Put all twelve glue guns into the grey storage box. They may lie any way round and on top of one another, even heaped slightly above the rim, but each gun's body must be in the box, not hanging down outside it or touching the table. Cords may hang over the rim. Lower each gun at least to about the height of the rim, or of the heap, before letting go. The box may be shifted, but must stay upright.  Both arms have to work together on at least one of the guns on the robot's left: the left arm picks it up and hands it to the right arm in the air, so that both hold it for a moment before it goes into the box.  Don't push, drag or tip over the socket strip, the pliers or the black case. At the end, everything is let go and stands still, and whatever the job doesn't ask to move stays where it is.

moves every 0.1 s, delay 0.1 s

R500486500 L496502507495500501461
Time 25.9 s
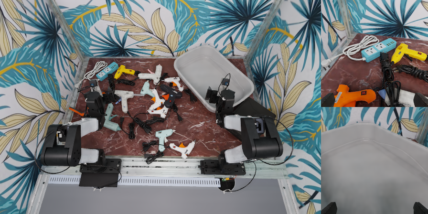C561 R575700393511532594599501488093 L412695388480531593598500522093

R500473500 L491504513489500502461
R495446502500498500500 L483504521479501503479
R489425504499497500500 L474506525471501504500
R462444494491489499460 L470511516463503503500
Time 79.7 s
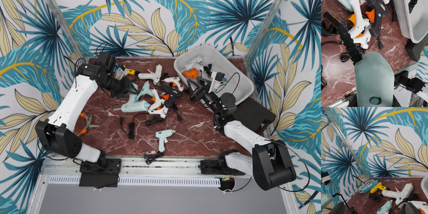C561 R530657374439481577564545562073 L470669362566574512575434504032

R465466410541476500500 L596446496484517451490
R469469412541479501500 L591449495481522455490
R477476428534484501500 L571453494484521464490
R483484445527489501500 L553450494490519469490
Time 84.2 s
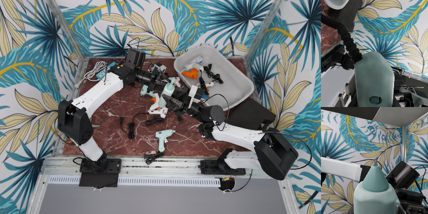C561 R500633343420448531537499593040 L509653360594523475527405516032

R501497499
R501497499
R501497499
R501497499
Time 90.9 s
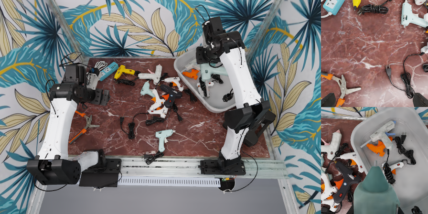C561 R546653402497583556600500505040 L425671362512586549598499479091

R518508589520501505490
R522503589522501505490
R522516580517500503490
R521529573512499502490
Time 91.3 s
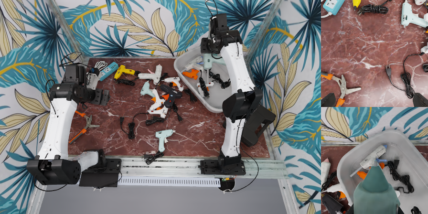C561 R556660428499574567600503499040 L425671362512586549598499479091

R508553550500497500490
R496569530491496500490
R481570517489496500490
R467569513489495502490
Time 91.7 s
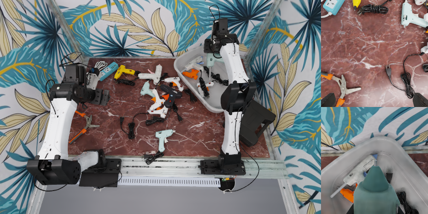C561 R564677442503575566600500495040 L425671362512586549598499479091

R459565513491496502490
R456563514493497502490
R465550513497498502490
R475537511
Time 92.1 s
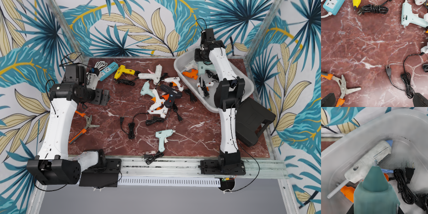C561 R553698444500583556600500499040 L425671362512586549598499479091

R483527509
R487529507
R488525504499501502522
R489521501498500502522
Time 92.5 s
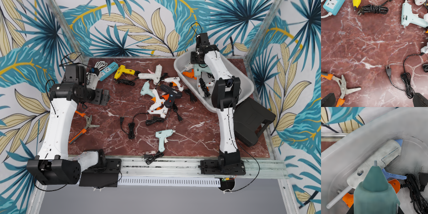C561 R550704447500581558600500499040 L425671362512586549598499479091

R489519500497500502520
R490521498496499501500
R491521497496499501500
R491522497495499501500
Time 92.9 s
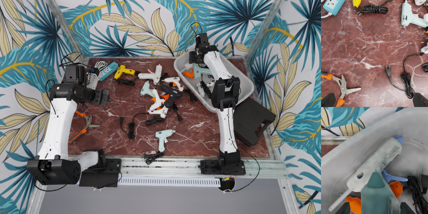C561 R550704448500580560600501498061 L425671362512586549598499479091

R492508494497499501500
R494491491
R490465485501498501490
R486445479502497502490
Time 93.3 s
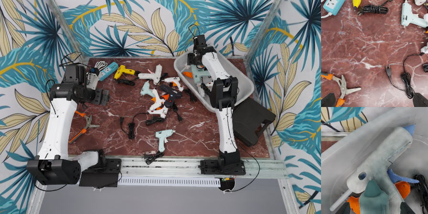C561 R548707447500582558600501499059 L425671362512586549598499479091

R465441468501494502494
R447440460500491502500
R434457452497489501500
R430477446493488499500
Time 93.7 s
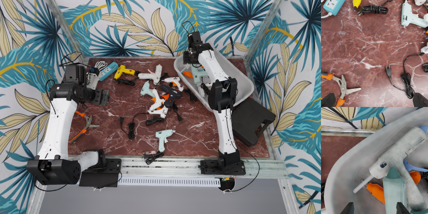C561 R535697440495582557600502506051 L425671362512586550598499479091

R436493441490489497500
R443498440489490496500
R450499438490491496500
R453501436491491495500
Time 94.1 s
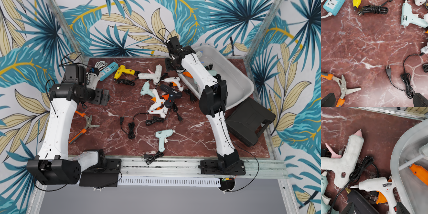C561 R509697424488587548598502521051 L425671362512586550598499479091

R459505434491491494500
R462506434492491494500
R475502447494494495500
R487498460496496497500
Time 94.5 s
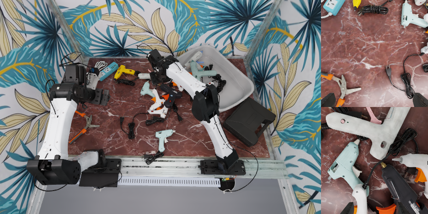C561 R490704404487592537594499534051 L425671362512586550598499479091

R501491478
R508486490
R509482498
R510482500
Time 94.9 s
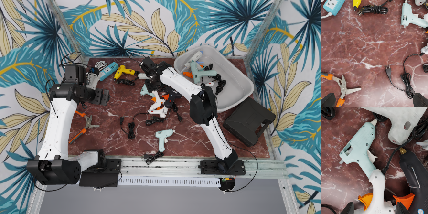C561 R486707396489594533593498538051 L425671362512586550598499479091

R510481500
R510482500
R508483499
R506491499
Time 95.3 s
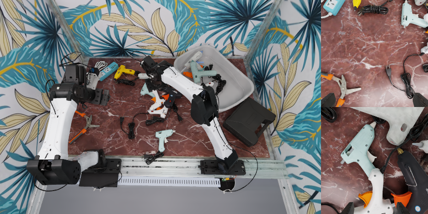C561 R487703396487593535593499537051 L425671362512586550598499479091

R504501498
R503507497498500498500
R502508497498500498500
R501506498
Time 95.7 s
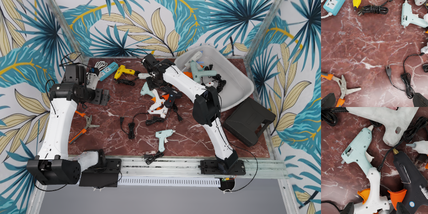C561 R488701396488593536593499536051 L425671362512586550598499479091

R499503500
R499503501
R499503501
R499503501
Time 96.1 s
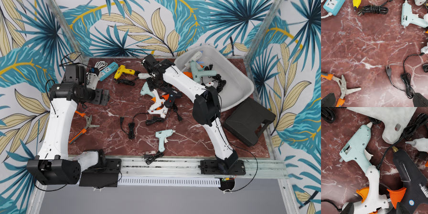C561 R489702395488593535593498536051 L425671362512586550598499479091

R499502501
R499502501
R499502501
R499502501
R499502501
R499502501
R498515501495500498500
R498528502490501497500
R499542498485502495500
R504551492481502494500
R506545489483501495500
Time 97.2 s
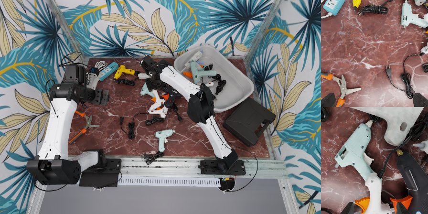C561 R487710398492595529594498535051 L425671362512586550598499479091

R504536489487500497500
R502526491491500498500
R499522495494500499500
R498515496496500500500
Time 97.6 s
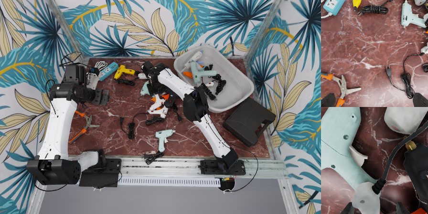C561 R489723397497598518594497533051 L425671362512586550598499479091

R499509495497500500500
R498502496
R498500496
R498500495
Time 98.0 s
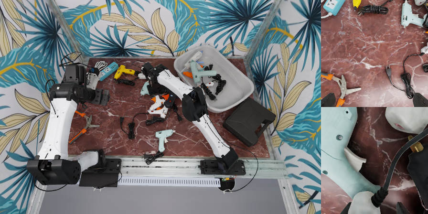C561 R489726397498599517594496533051 L425671362512586550598499479091

R498500495
R498500496
R499500496
R500500497
R500500497
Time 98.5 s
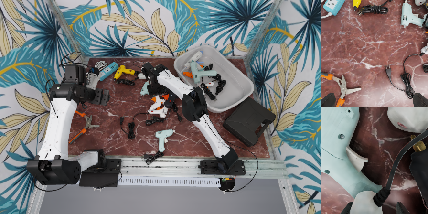C561 R489726397497599516594498533051 L425671362512586550598499479091

R500500497
R501500498
R501500498
hold
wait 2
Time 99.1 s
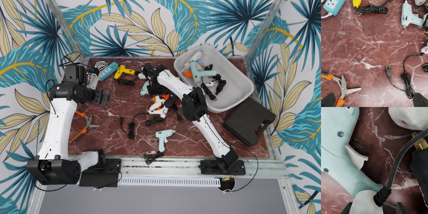C561 R489726396497599515594498533051 L425671362512586550598499479091

hold
R499499499500499500460
R500499500500499500460
R500499500500499500468
R501499501500500500474
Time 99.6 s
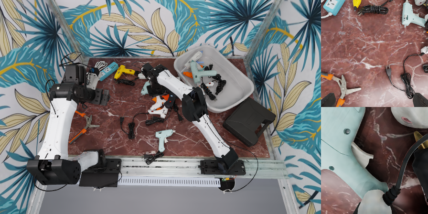C561 R489727396497599514594498534028 L425671362512586550598499479091

R501499501500500500474
R500499502500500500474
R496487502503500502490
R492476503505500505490
R489462503508500507490
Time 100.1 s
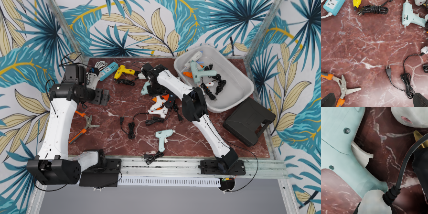C561 R489726395497599514594498534028 L425671362512586550598499479091

R486448502510500509490
R486426503513500512490
R489411504515501513490
R505403511516504514490
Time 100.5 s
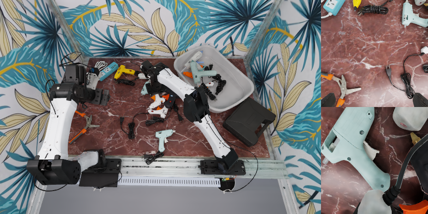C561 R487717395493598519594500534027 L425671362512586550598499479091

R519401517516506514490
R535405522517509513490
R547409526517511512490
R552415524516512511490
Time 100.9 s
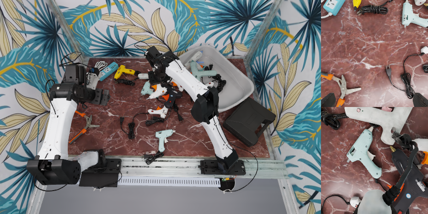C561 R492691398483593532595507530027 L425671362512586550598499479091

R551420520516511510490
R540437513513508507490
R530449509512506506490
R516464505509503504490
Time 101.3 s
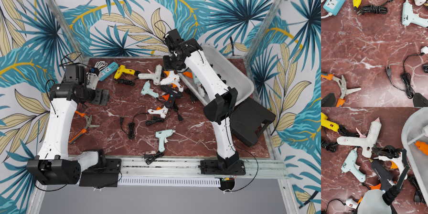C561 R508671404481587545597511519027 L425671362512586550598499479091

R507474504507501503490
R504481504506501502490
R503482505506500502490
R502482506507500503490
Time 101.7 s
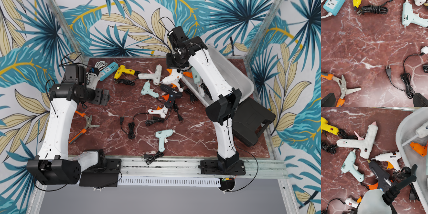C561 R510668404481587546598512518027 L425671362512586550598499479091

R502481506507501503490
R501482506507501503490
R500484505506501503490
R500489504504500502490
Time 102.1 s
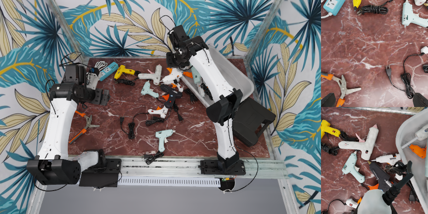C561 R510665404480585549597512519027 L425671362512586550598499479091

R500495503
R500499502
hold
hold
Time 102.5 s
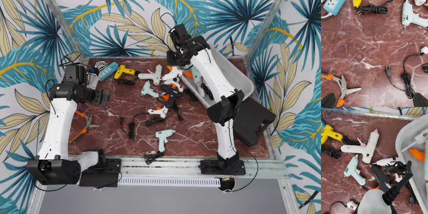C561 R510663405479583551597513519027 L425671362512586550598499479091

hold
hold
hold
R499502501
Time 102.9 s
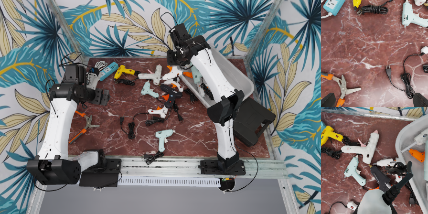C561 R510663405479583552597513519027 L425671362512586550598499479091

R499502500
R499503500
R500505500
R500505500
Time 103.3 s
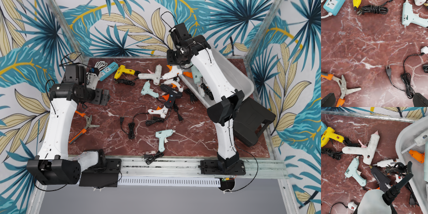C561 R510662405478582552597514519027 L425671362512586550598499479091

R510506507500500498490
R521506514501499496490
R542506526502498494490
R556506534504496492490
R567507537504494490490
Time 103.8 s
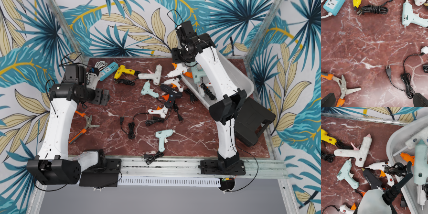C561 R520662410482582554598510519027 L425671362512586550598499479091

R569508537505492489490
R570509532504491488490
R569509530504490488490
R571511526504489487490
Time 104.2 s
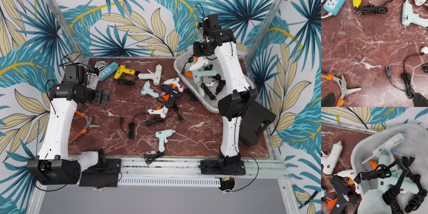C561 R547662421490580559598498520027 L425671362512586550598499479091

R572510524504489487490
R573509518504489487490
R573510515503489487490
R570523510499489488490
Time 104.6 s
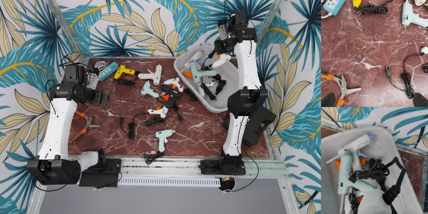C561 R575661426499578562596483523027 L425671362512586550598499479091

R568535507495490489490
R547560503487490493490
R528582500480491498490
R508598497474492503490
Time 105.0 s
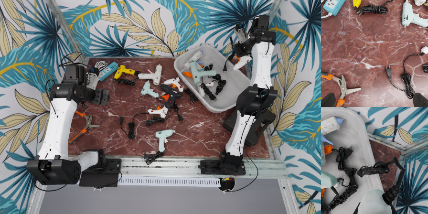C561 R600669427506581559592473527027 L425671362512586550598499479091

R495603495472493506490
R496595483472495507490
R500588469472497507490
R502576460473498507490
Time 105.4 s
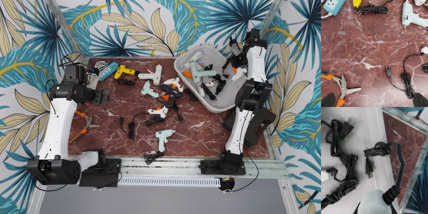C561 R602696427502592540591482537027 L425671362512586550598499479091

R505571456474499508490
R503562463479499507490
R499556467483499506490
R495547475489499505490
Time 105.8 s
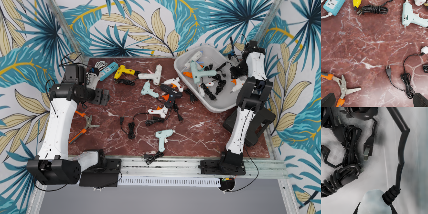C561 R605713418499598522592492539027 L425671362512586550598499479091

R495539481493499504490
R495525488496499504522
R495511493498499503522
R494503495499499503520
